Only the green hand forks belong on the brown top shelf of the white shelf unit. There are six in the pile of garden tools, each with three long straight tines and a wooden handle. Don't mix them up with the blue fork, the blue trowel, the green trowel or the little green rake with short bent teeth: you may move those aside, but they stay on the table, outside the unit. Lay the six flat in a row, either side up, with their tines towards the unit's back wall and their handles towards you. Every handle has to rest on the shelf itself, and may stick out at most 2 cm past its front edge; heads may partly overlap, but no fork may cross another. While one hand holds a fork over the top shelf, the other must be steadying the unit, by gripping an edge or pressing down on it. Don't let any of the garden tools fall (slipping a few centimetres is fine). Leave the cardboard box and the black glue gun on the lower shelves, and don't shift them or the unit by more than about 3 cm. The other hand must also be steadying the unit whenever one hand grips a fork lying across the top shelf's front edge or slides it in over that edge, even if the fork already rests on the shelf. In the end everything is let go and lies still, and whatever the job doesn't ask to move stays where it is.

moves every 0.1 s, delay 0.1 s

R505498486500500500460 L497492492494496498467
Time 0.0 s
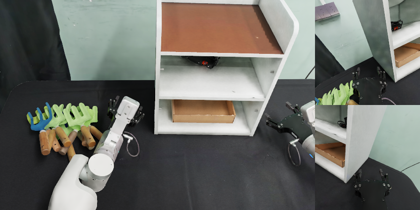C547 R600662400466514593587468537070e647631265 L484656398521510597592532477070e454630257

R510496472500500500460 L494483483488492496468
R510499475499500500470 L497481485492495497478
R508496476499501501489 L489485484492495497494
R508491473 L477489481487492496500
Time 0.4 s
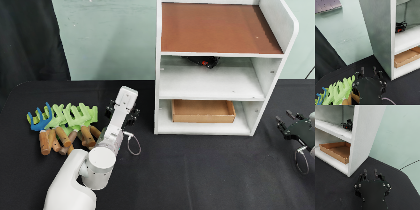C547 R602660392466514593587468537031e652629259 L482651393514522597595525481039e452628253

R506495478 L481488486491494498500
R496489488498503503500 L481489487493494498500
R488478494498506506500 L474493483490492497500
R484475495499505507500 L474490485491493498500
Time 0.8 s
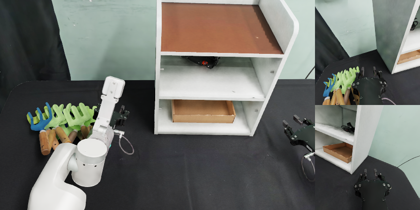C547 R603656385469515594590471534029e655627253 L474648387506536593597518487038e448626249

R485477495498506507500 L473491485491494498500
R484476495498508507500 L470493484490493497500
R483476495499506506500 L471493486491493497500
R483478495498506506500 L472493486491492497500
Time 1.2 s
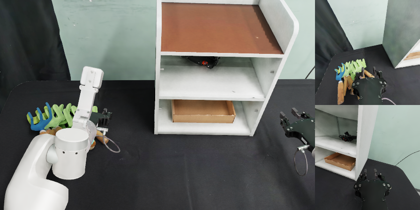C547 R597646384477515596595480526029e651630251 L462646380499549587599513494038e446624246

R482478496497507507500 L469493484490491496500
R481478497498506506500 L474492486492493496500
R482478499498507506500 L474490486492493496500
R483479501498507506500 L474492485490493496500e493494506
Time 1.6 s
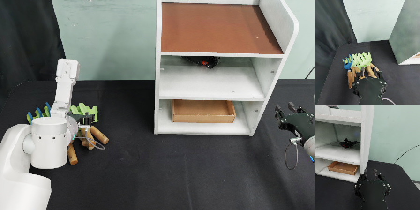C547 R591639382486518597598488516029e644634251 L451644374493562578600507503038e446624247

R482480501499506506500 L475490488492493497500e491492507
R489488501500503504500 L482494493496496499500
R490490502499503503500 L488495494497497498500
R493491503499504502500 L489497492495497498500
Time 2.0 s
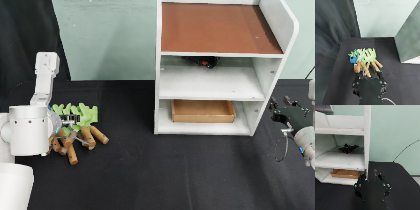C547 R587633383493519598599494509029e635638254 L444641369490570571599503510038e444622249

R490489503500503503500 L488495493496496498500e484484500
R493492502499502502500 L488496494496497499500
R494494502499502502500 L491499494497498500500
R495494502 L493498495498498499500
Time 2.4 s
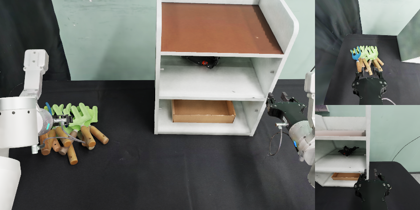C547 R584630384496521598600497504029e629640257 L440640366490574567599501514038e440617249

R495495501500502501500 L493498495497498499500e488486498
R496496501500502501500 L492499495497498500500e486483498
R494496501499502501500 L492499495497498500500
R497498501 L496501497
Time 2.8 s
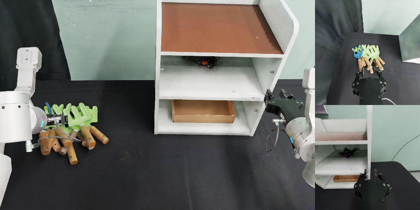C547 R582628384499521598600499502029e626641258 L438639365489576564599500517038e436613249

R498498501 L497500500e496494499
Le496494498
hold
L501502499
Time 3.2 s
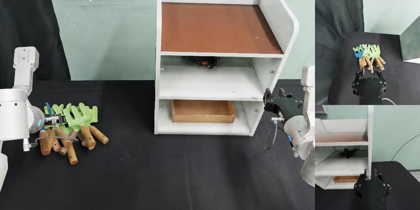C547 R582628384499521598600499501029e625642259 L437639364489577563598500518038e435612249

hold
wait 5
L507511505500496499500
L515523510500491498500
L521528511499491496500e506508513
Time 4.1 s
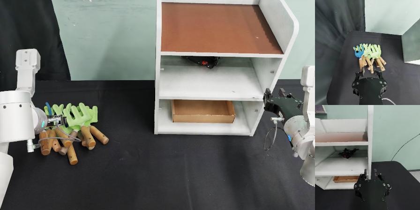C547 R582628384499521598600499501029e625642259 L438642365486577562597500523038e437614250

L525523511499490495500e504504516
L520518508498489497500
L523515508498491496500
L514507506500496497500e502501511
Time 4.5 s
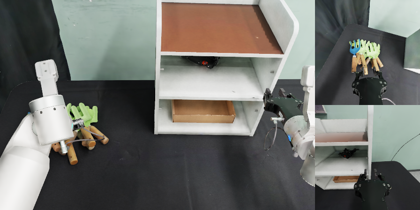C547 R582628384499521598600499501029e625642259 L446652368481579558593495538038e441618256

L512503506500496498500e498497510
L508503505499495500500
L513504507499496498500
L510503506500496498500
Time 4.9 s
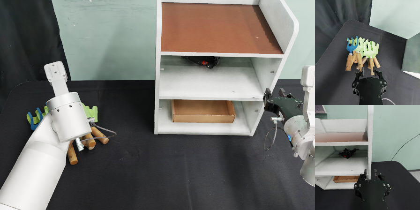C547 R582628384499521598600499501029e625642259 L451654370479581555590493544038e443619260

L508502505500497499500
L507502504499497499500e497495508
L506502504500497499500e495493508
L503500504500497500500
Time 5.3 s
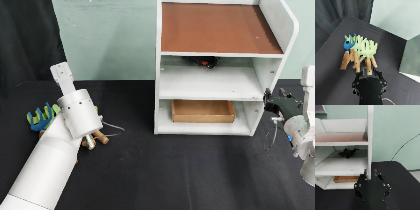C547 R582628384499521598600499501029e625642259 L455656372478582554587491548038e445620264

L504502503
L504501503
Le497496503
Le496495502
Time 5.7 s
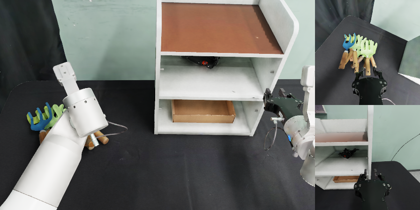C547 R582628384499521598600499501029e625642259 L456656373478582553586491550038e445620265

L499498501
hold
hold
R499500507 L497508505
R499500513 L495516508
